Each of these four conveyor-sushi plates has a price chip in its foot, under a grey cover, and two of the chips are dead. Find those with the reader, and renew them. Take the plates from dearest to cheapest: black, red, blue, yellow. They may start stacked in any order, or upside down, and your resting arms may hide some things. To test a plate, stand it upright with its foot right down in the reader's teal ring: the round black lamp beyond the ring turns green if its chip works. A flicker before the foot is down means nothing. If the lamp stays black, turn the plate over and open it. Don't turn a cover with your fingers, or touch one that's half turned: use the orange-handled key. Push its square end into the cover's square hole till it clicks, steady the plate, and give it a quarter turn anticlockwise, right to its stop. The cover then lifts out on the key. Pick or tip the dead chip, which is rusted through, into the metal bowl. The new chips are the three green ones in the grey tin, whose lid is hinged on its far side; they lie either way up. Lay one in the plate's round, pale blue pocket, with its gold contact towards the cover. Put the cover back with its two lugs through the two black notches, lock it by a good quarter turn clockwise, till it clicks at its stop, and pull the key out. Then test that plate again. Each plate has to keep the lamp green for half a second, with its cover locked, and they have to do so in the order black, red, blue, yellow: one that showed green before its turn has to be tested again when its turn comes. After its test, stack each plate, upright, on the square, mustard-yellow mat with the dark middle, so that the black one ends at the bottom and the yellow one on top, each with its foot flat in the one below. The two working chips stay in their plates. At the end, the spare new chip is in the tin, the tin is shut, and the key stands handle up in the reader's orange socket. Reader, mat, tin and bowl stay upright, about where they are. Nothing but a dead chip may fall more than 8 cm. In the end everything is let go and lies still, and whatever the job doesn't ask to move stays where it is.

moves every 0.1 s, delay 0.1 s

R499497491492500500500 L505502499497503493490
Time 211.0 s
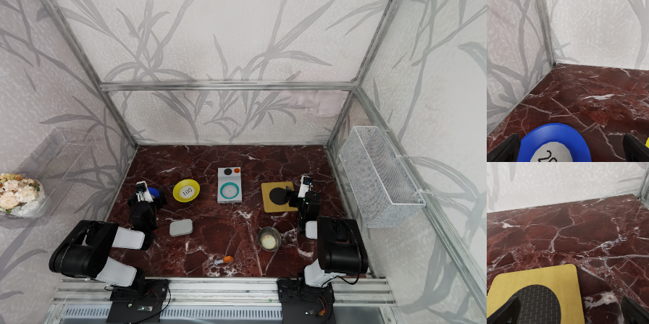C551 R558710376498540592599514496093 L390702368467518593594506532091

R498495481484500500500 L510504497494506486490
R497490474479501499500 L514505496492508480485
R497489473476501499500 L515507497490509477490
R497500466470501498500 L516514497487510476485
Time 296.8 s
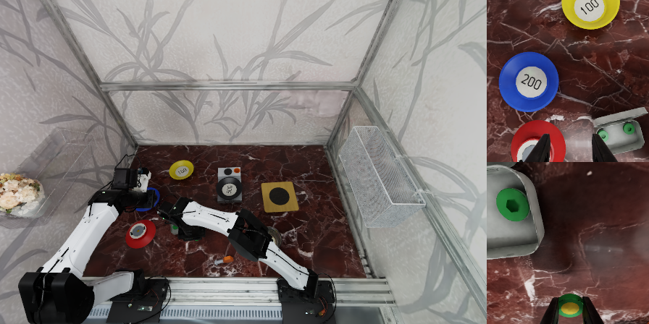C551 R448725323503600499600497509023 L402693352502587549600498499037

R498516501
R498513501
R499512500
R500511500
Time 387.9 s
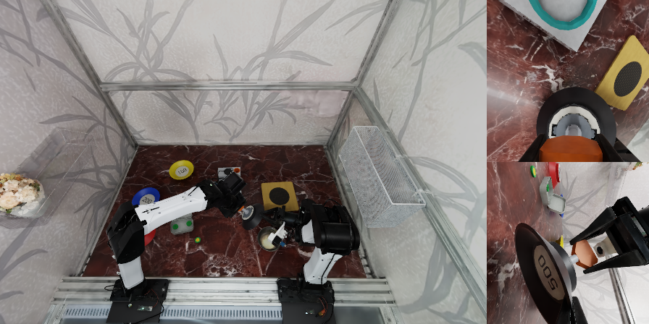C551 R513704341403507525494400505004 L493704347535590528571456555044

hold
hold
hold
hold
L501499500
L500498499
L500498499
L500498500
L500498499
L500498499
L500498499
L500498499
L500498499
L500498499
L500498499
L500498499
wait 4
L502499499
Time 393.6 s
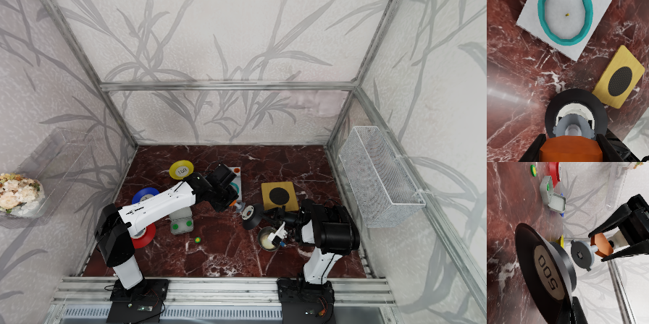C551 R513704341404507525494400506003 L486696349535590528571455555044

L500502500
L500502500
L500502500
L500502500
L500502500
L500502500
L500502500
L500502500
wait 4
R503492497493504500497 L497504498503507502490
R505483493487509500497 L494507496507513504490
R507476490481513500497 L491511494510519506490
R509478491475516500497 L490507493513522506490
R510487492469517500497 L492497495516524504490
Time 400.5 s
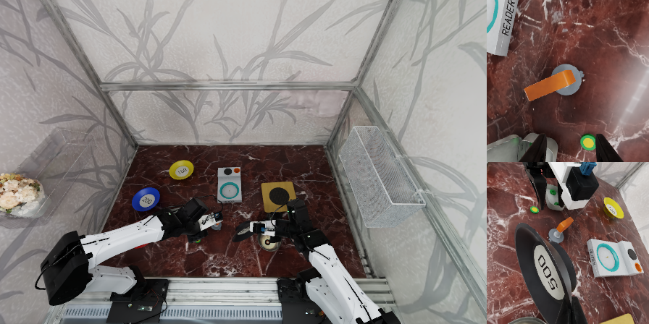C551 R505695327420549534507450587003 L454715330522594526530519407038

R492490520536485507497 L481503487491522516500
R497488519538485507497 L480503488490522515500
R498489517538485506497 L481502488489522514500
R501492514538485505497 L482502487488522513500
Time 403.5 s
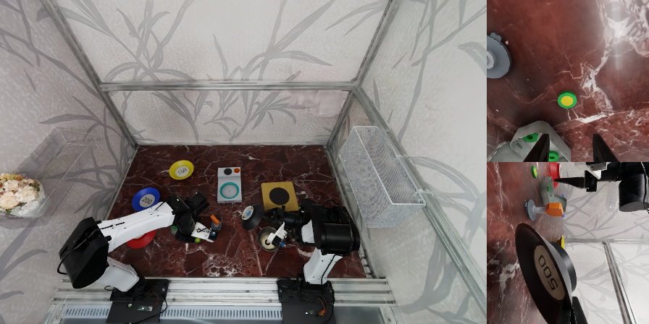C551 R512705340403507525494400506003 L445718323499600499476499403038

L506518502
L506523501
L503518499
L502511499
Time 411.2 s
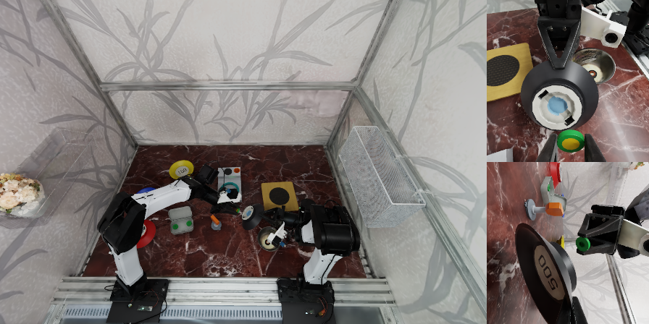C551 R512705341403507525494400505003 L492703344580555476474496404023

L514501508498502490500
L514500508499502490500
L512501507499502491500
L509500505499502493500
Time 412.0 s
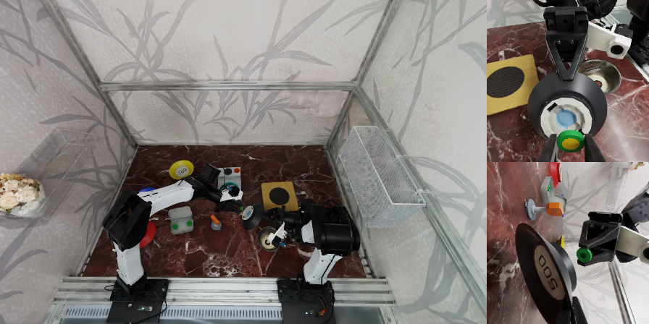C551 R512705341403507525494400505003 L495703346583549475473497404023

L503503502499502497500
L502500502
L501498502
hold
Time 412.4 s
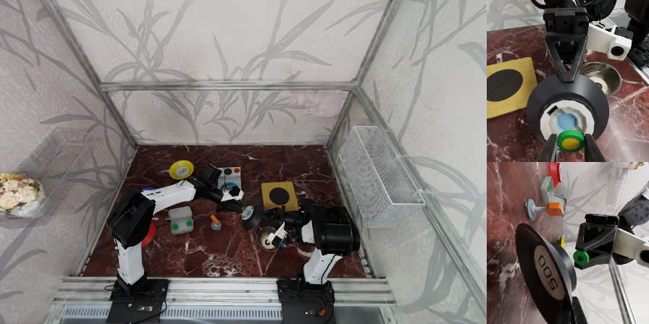C551 R512705341403507525494400505003 L497704346584546473471496404023

hold
hold
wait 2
L503507499500499501500
L506512499501499502500
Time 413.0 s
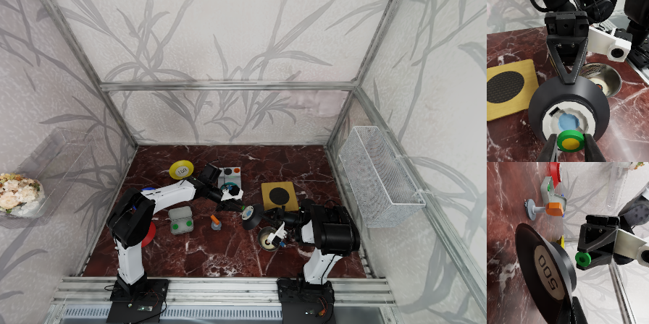C551 R512705341403507525494400505003 L497703346585546473471497404023

L508516499501498503500
L507517498500498503500
L507517497500498504500
L506516496499498504500
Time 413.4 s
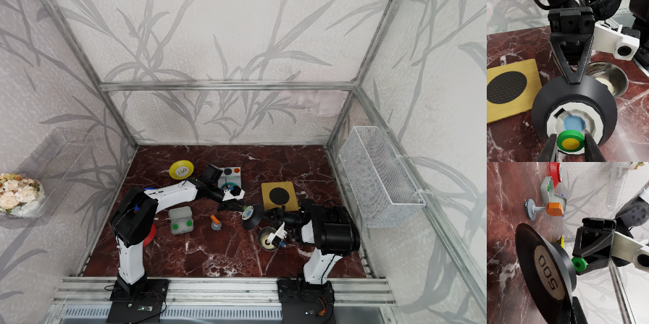C551 R512705341403507525494400505003 L498705348585546474472499404023

L505517495499498504500
L505517495499498504500
L505517494499498504500
L504515494499498504500
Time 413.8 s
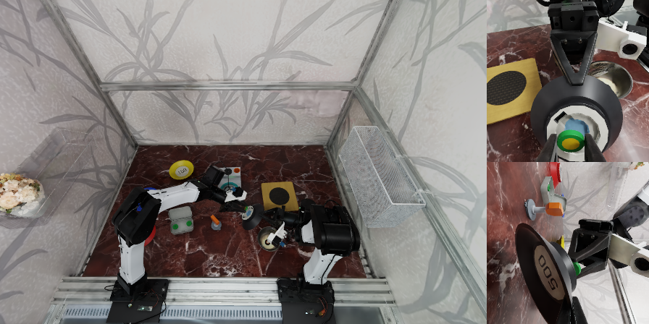C551 R512705341403507525494400505003 L500707348585546475472499404023

L502513494499499503500
L501512496499499503500
L500511496498499503500
L499511495498499503500
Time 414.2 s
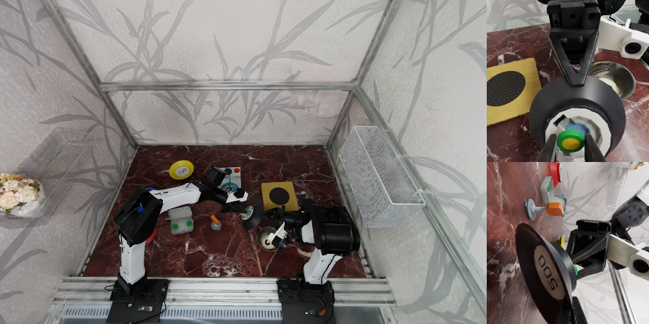C551 R512705341403507525494400505003 L501709347585547475472499404023

L499509495499499503500
L500508496499499503500
L500505497
L500502499
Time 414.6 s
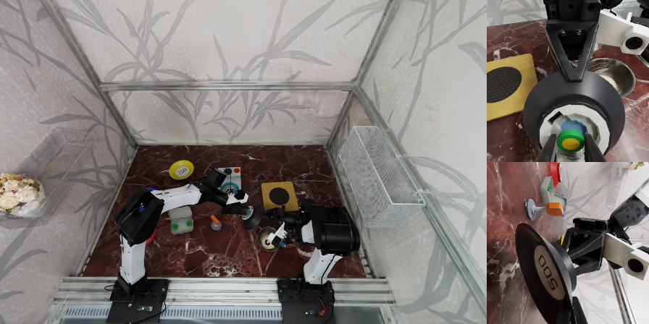C551 R512705341403507525494400505003 L501711346584548475473497404023

hold
hold
hold
hold
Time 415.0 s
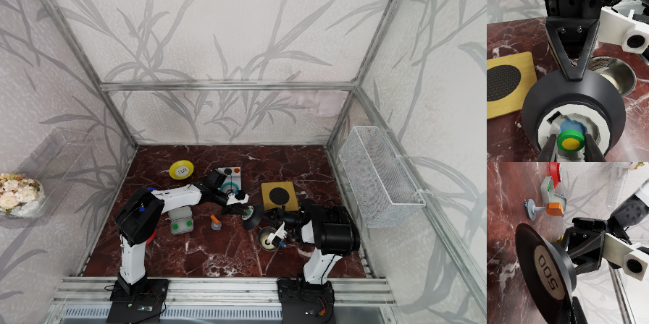C551 R512705341403507525494400505003 L501711346584549475473496404023

hold
L501500499
L501500498
L502501497
L503501497
L503500499
L503498500
L502498501
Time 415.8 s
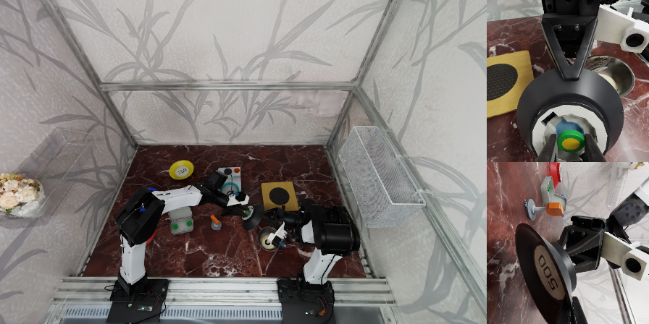C551 R512705341403507525494400505003 L501712345583549475473496404023

L502498501
L502498501
L502498501
L501499501
hold
hold
L501499501
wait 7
L502499500500500500490
L503500500
L504501500
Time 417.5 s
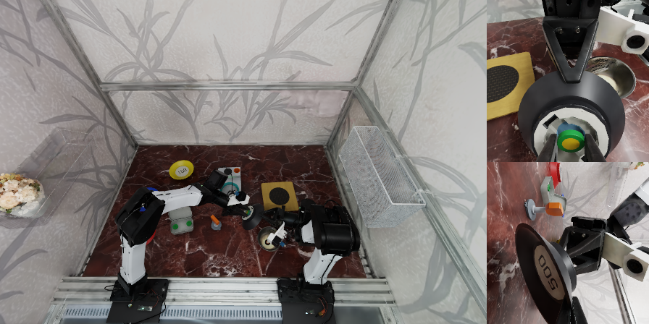C551 R512705341403507525494400505003 L502711345584549475473497404023

L503503500
L503503500
L503503500
L502503500
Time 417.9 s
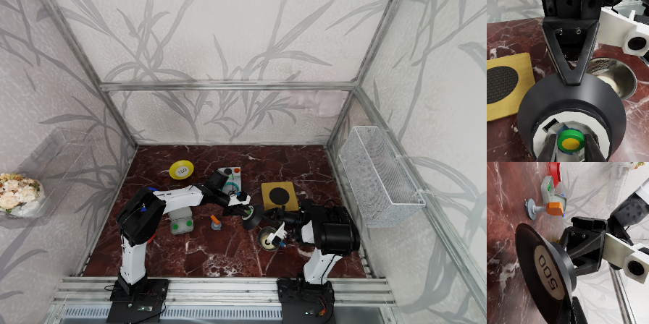C551 R513705341404508525494400506003 L503712345584549475473496404023

L502503499
L502503499500501500514
L502503499500501500506
L502503498
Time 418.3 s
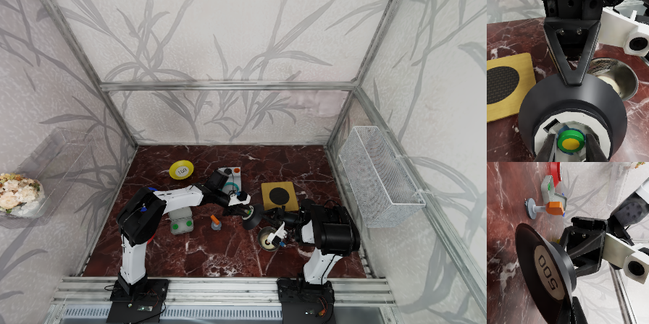C551 R513705341404508526493400506003 L503712346584548475473497404032

L500503497
L500503498
L500503498
L500503498
L500502498
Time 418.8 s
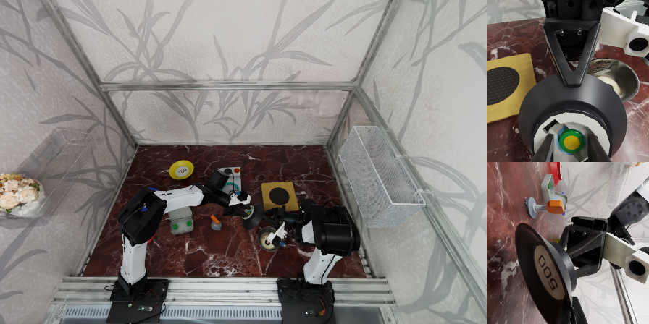C551 R513705341404508526493400506003 L503712346584548475473497404029

L500502498
L498500499
L495497499
L491493501
L487489502
L480482504
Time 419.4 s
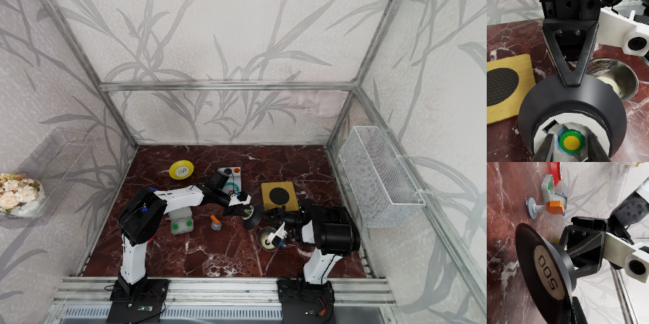C551 R513705341404508525494400506003 L503712345584548474471497404029

L475475505
L478473506
R501501502 L484472506
R501501502 L490474504502499497500
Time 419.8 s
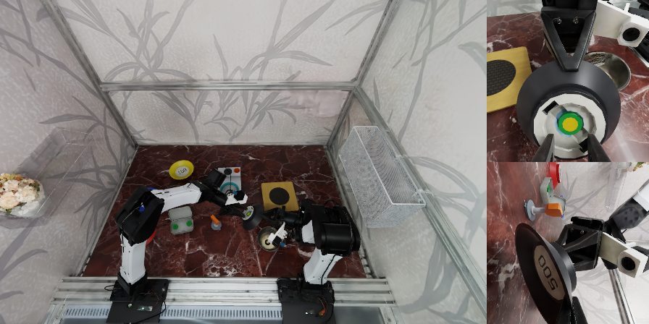C551 R513704340403507524494400505003 L498712346582551472472494404029

R501501502 L494475503502499496500
R501501502 L494475503503499496500
R501502502 L495478503502499496500
R501502502 L496486502
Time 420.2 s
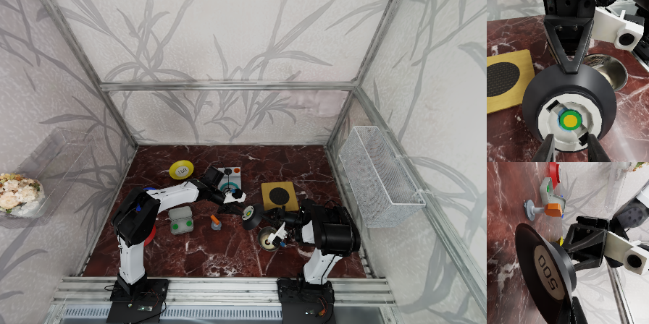C551 R513704340403507524494400505003 L497706347583549474472497404029

R501502502 L498497500
R501501502 L499503499
R501501502 L500504499
R500501502 L500504500
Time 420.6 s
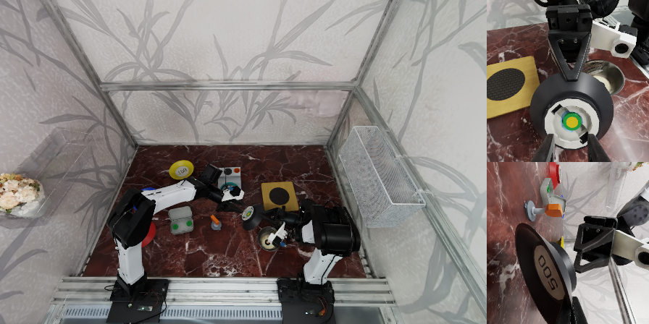C551 R513704340403507524494400506003 L497704347584548474472497404029

L500504500
L500504500
L500503500
L500503500
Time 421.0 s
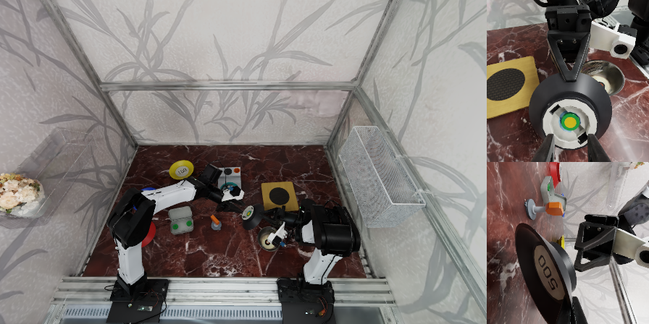C551 R513705341404508525494400506003 L497704347584548474472497404029

L500503500
L500503500
L500503500
L500503500
L500503500
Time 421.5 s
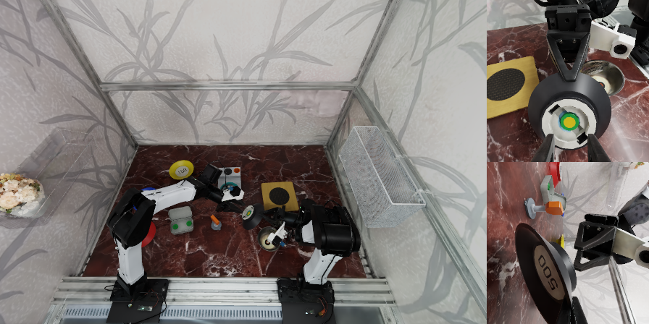C551 R513704341404507525494400505003 L497704347584548474472497404029

L500503500
L500503500
L500503500
L500503500
hold
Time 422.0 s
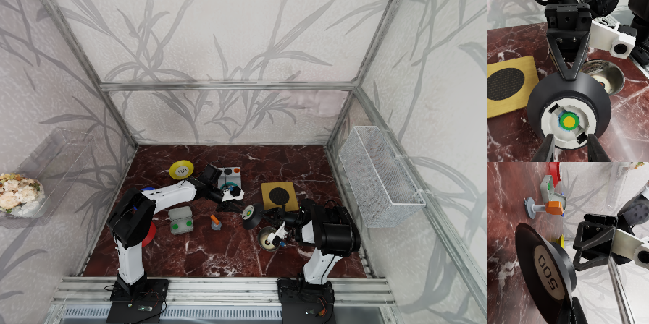C551 R513705341404507525494400505003 L497705347584548474472497404029

hold
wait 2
L493497497499495506505
L486495495497490511505
L481491493496485516508
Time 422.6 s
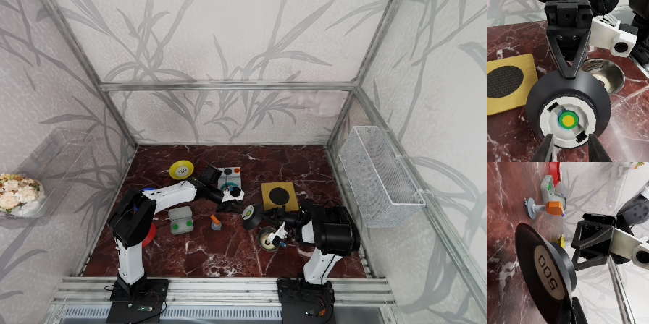C551 R513705341404507525494400505003 L494707345582552476477491403034

L479483493497483517505
L479480495497481518508
L478485494496481519506
L474492491495479520509
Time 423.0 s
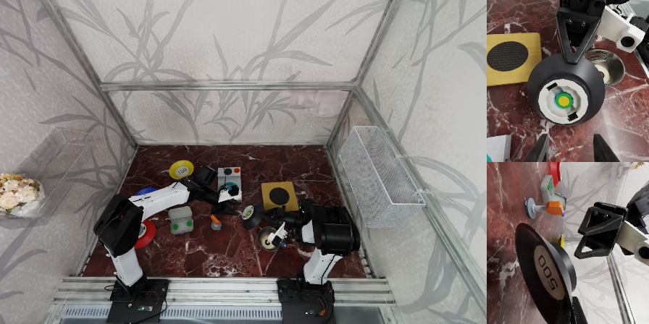C551 R513705341404507525494400505003 L489703345577562486493486401042

L470495489496478519506
L467496488497477519508
L468495490499477517506
L469498492500476517514
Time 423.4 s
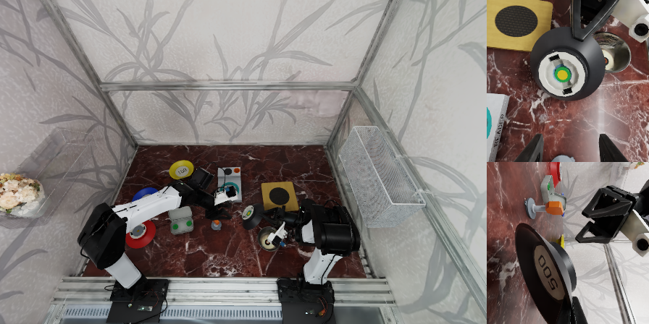C551 R513705341404507525494400505003 L481703341567574497515482403052

L468503492500476517511
L470504494501475515506
L472504496503474514500
L475503497505474512500
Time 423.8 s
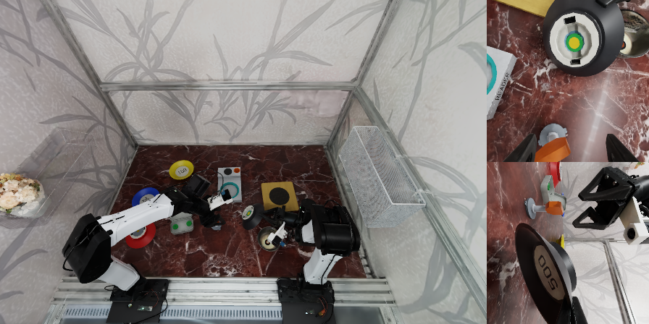C551 R513705341404507525494400505003 L471706337553585509541484410063

L478500500506476510500
L481498503507479508500
L484496506507482506500
L487495505507485505500
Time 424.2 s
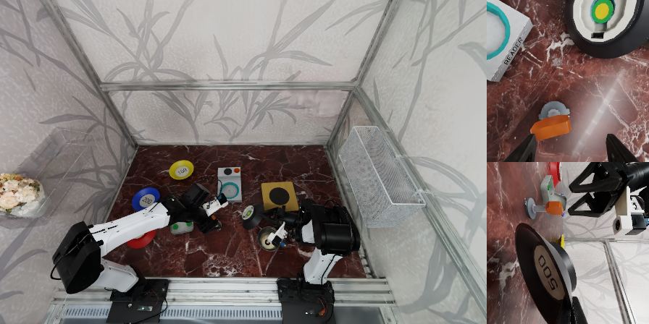C551 R513705341404507525494400505003 L467709335543589518556490418063

L488494505507487504500
L489494504507488503500
L490493504507489503500
L492492504507491502500
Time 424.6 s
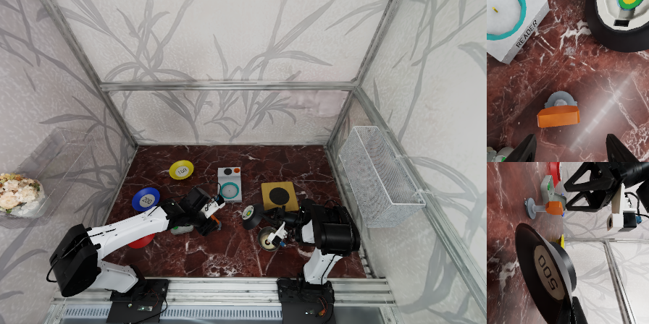C551 R513705341404507525494400505003 L463711334536590523565494424063

L495490505507493501500
L496489506506495501500
L498488506506497500500
L499488506506498500500
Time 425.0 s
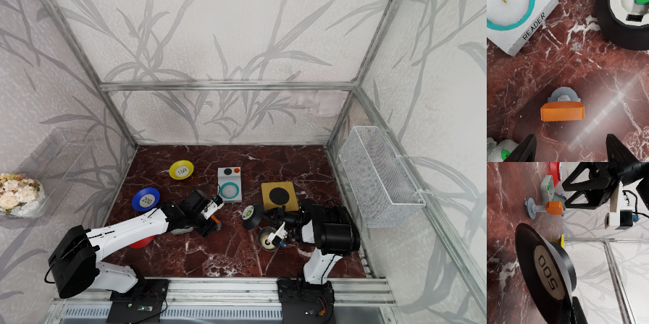C551 R513705341404507525494400505003 L462711334534591525568495427063

L499488505506499500500
L500489504505499499500
L500492503503499499500
L501496502
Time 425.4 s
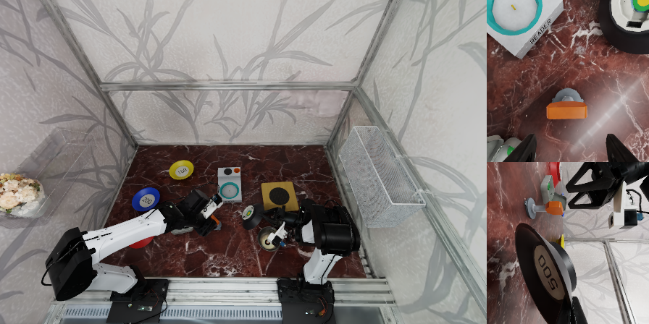C551 R513705341404507525494400505003 L462709335534589530569498428063

L501499502
L502499501
L502499501
L502499501
L502499501
L502499501
hold
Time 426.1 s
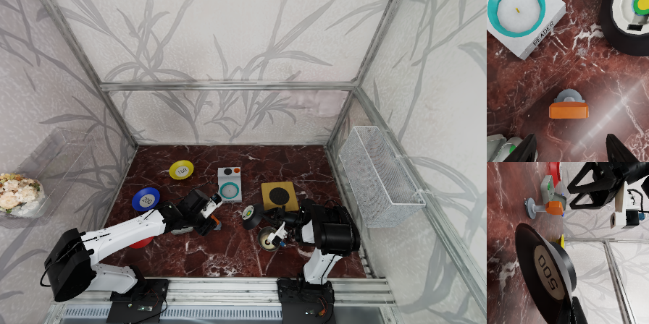C551 R513705341404507525494400505003 L462708335534589530570498428063

hold
hold
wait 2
L502509504
L505517508500499500500
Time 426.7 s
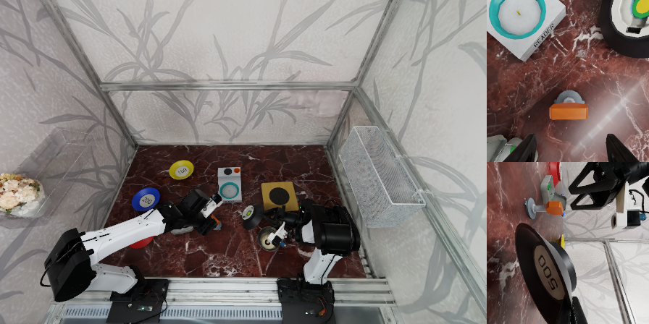C551 R513705341404507525494400505003 L462708336534589531570498428063

L505520509
L504519508
L502517505
L500517503
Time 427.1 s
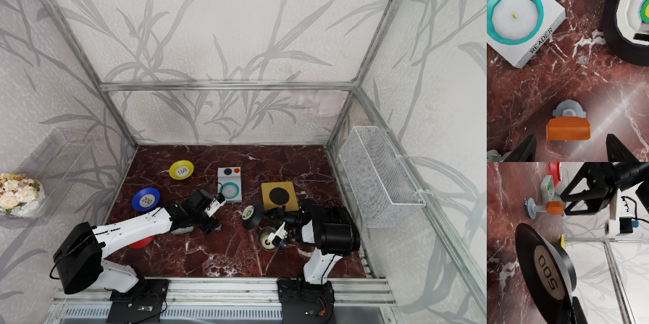C551 R513705341404507525494400505003 L466713339535588532570498428063

L499519501500499502495
L498519501499499502495
L498519501499499502494
L497519501
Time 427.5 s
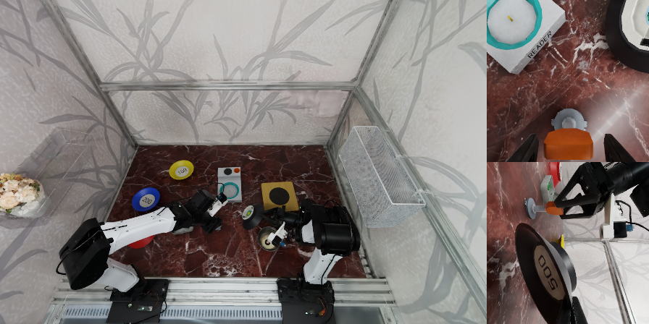C551 R513705341404507525494400505003 L467715340535588532570498428058

L496516499
L495513498
L494510497
L493509497
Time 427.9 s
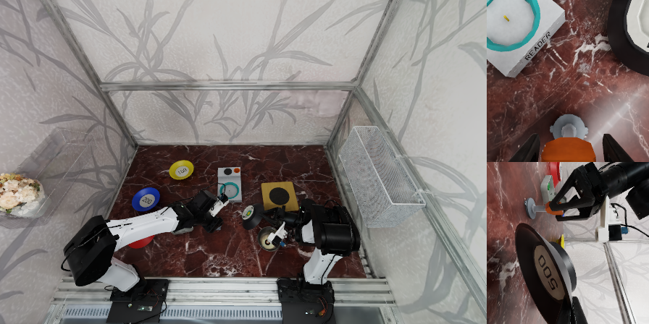C551 R513705341404507525494400505003 L468717341535588532570498428057

L492510496
L492510496
L493509496498500502460
L496505498499500501460
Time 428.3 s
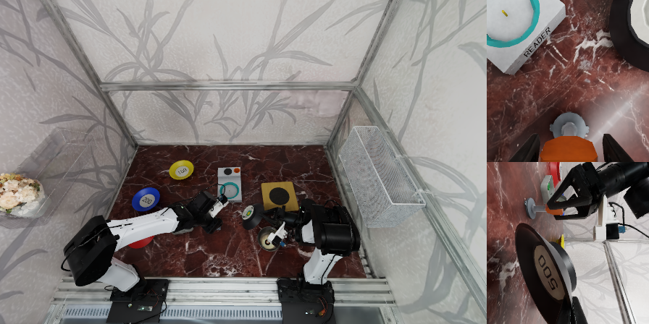C551 R513705341404507525494400505003 L467719340534589531570498429043

L498502499500500501460
L498503499499500501460
L498503499499500501460
L498502499
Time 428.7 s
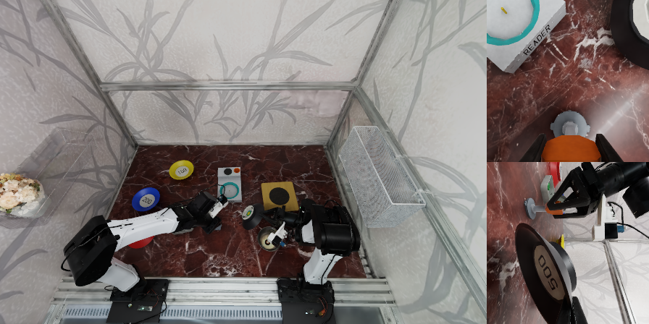C551 R513705341404507525494400505003 L467719340534589531570498429043

L498502499
L498499499
L498495499
L498490499
L498485498
L498476499
L500467500
L502468502
L504470504503500496490
